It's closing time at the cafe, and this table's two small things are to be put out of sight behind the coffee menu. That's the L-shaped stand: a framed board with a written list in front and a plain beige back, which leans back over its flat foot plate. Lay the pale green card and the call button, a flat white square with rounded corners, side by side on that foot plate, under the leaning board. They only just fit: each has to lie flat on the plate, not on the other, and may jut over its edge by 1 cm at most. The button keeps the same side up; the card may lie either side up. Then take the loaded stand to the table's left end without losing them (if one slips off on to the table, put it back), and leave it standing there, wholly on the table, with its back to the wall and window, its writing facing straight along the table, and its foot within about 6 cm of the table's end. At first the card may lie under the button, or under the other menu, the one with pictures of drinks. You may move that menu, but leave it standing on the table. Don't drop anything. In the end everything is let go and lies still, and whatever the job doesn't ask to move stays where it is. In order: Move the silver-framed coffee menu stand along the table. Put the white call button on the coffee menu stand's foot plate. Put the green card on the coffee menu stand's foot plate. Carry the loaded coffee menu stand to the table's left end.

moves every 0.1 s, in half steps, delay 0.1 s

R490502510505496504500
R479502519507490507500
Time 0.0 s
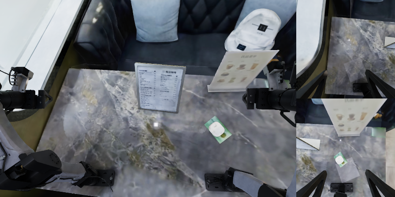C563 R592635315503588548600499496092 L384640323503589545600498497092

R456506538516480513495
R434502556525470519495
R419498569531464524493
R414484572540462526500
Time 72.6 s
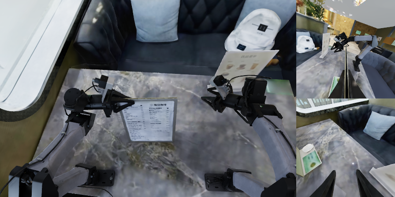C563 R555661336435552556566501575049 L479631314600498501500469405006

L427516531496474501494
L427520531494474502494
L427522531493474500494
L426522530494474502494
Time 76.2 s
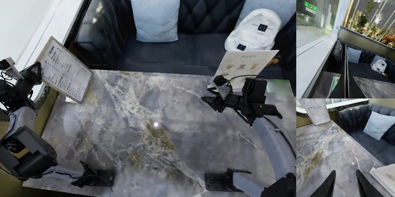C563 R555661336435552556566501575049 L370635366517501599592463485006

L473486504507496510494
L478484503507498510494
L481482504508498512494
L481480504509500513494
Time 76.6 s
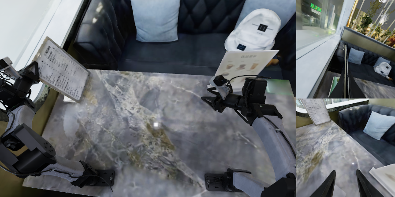C563 R555661336436552556566501575049 L366636368511503599592463491006

L481480504509498513494
L484478501509500513494
L492478498509502513494
L495476496509504513494
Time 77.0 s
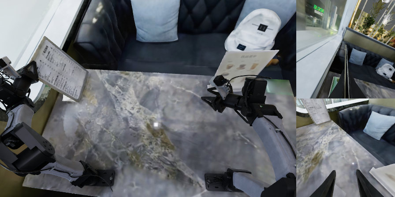C563 R555661335435552556566501575049 L363636369508503600593463494006

L498476497509506513494
L499474496509506513494
L499474496509508513494
L502476496509508513494
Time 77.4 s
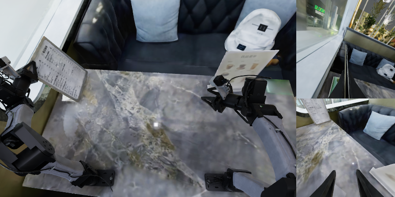C563 R555661335435552556566501575049 L362636369507503600593463495006

L505480497510506510494
L512486499507508507494
L513488501506506505494
L510494500502504503494
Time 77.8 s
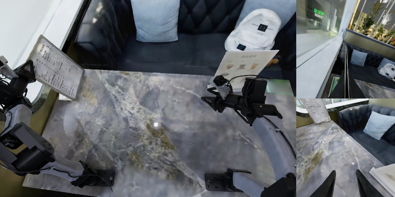C563 R555661335435552556566501575049 L362634368508500600594467493006

L506498501
hold
hold
hold
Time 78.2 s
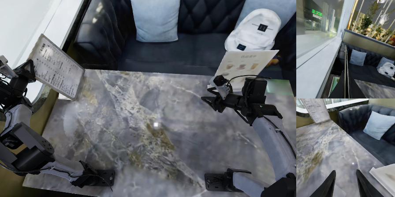C563 R555661335435552556566501575049 L362633368510500600594468491006

L497512499
L497520499
L497532499497500499494
L500544500
L500546500493500497494
L502552499492500496494
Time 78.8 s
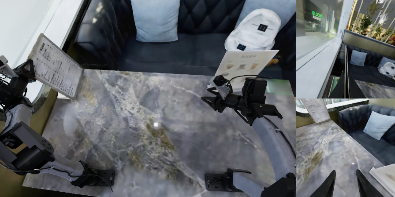C563 R555661335435552556566501575049 L362634368510498600595470490006

L501552497492500496494
L502554496492500496494
L502550496492500496494
L503548498492502496494
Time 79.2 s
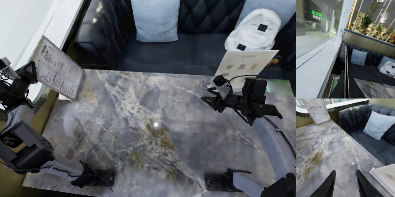C563 R555661335435552556566501575049 L362637368510500600595470491006

L503546498492502496494
L503548498492502496494
L505548497494502495494
L505544497494500495494
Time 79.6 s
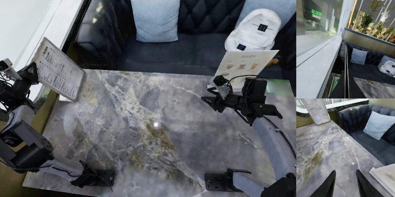C563 R555661335435552556566501575049 L362639369510500599595470491006

L505538497494500495494
L505532497495500496494
L502530496495500496494
L502530496495500496494
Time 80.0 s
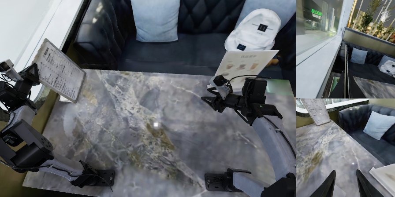C563 R555661335435552556566501575049 L362640369510501599595470491006

L502528496494500495494
L503528498494500495494
L502526499494500495494
L502526499493500493494
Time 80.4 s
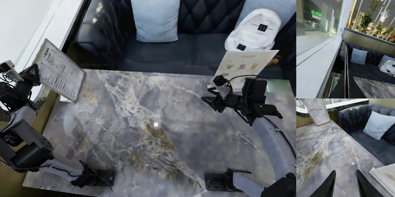C563 R555661335435552556566501575049 L363641368510500599595471490006

L499526498491500494494
L499526498491500494494
L500526500491500494494
L500526500493500493494
L500524500493500493494
L500524500493500493494
L500524500491500494494
L500524500491500494494
L500524500493500493494
L500524500493500493494
L500522500493500493494
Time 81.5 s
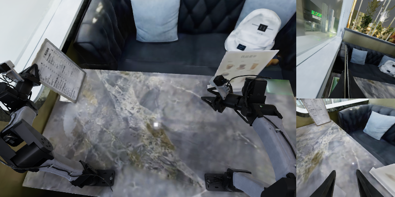C563 R555661335435552556566501575049 L362641368510499600595471490006

L502522499494502495494
L502522499492502496494
L503522501492502496494
L503522501494502495494
L503522501494502495494
L503522501494502495494
L503522501492502496517
L503522501492502496517
L503518501494502495513
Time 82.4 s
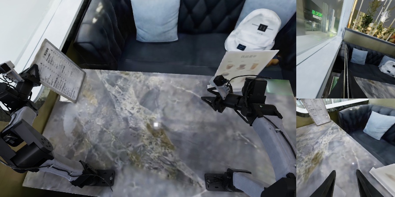C563 R555661335435552556566501575049 L362643368509502600595469491015

L499488503
L496474505507500507500
L496472505507500507500
L496472505507500507522
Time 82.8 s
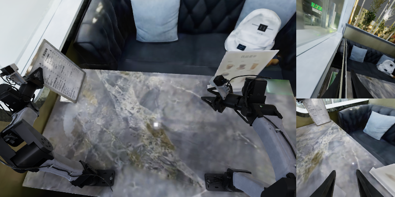C563 R555661335435552556566501575049 L363647367510506599593465492022

L495474503507500507522
L496478501507500507511
L498486497506500505500
L499490491
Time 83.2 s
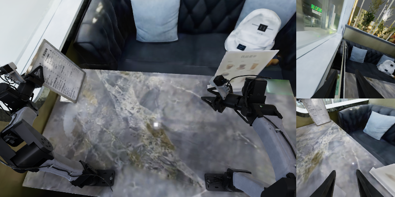C563 R555661335435552556566501575049 L363645368511504599594467491043

L498490487
L493490461
L490488436
L488486416
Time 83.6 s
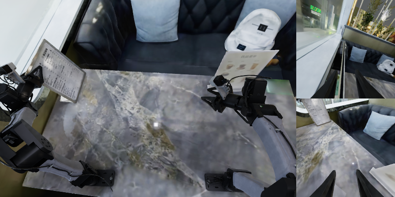C563 R555661335436552556566501575049 L362645366511503599594467491043

L498474413
L508464424506502505500
L513470438505504504500
L514480454
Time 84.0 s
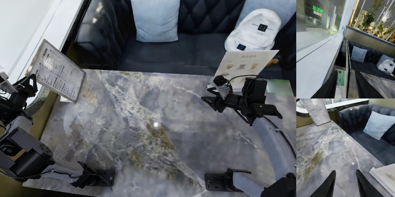C563 R555661335436552556566501575049 L359644355509503600594467492043

L513486459
L513486462
L510484462
L509482464
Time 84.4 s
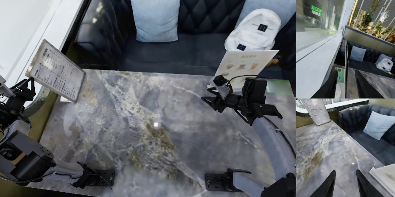C563 R555661335436552556566501575049 L359643350511503599594467491043

L510484466
L512486468
L510486466
L509486472
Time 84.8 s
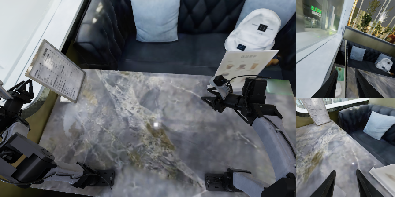C563 R555661335436552556566501575049 L358642347511503599594467490043

L511488478
L512490482
L513490484
L511490485
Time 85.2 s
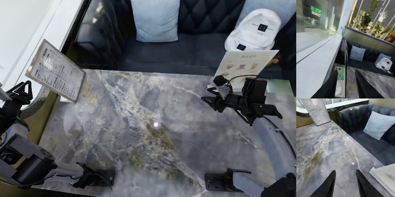C563 R555661335436552556566501575049 L358642346511503599594467490043

L511488485
L508488487
L504492492
hold
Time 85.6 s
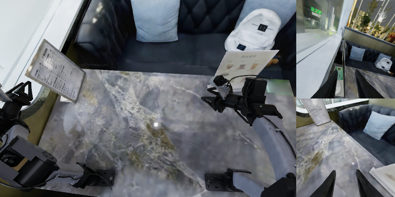C563 R555661335436552556566501575049 L360640344511502599594469490043

L500504500
hold
hold
hold
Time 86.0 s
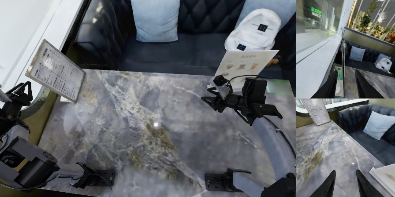C563 R555661335436552556566501575049 L360640344511502599594468490043

hold
hold
hold
hold
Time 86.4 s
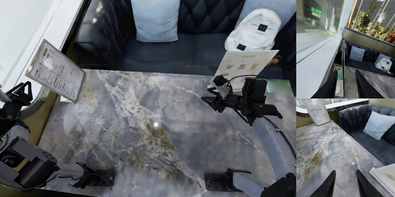C563 R555661335436552556566501575049 L360640344511502599594468490043

hold
hold
hold
hold
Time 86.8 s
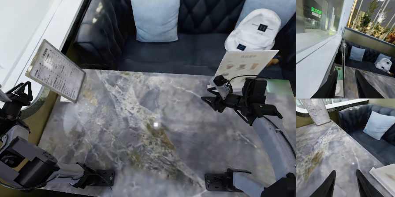C563 R555661335436552556566501575049 L360640344511502599594468490043

hold
hold
hold
hold
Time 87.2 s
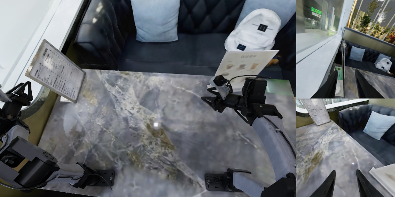C563 R555661335436552556566501575049 L360640344511502599594468490043

done
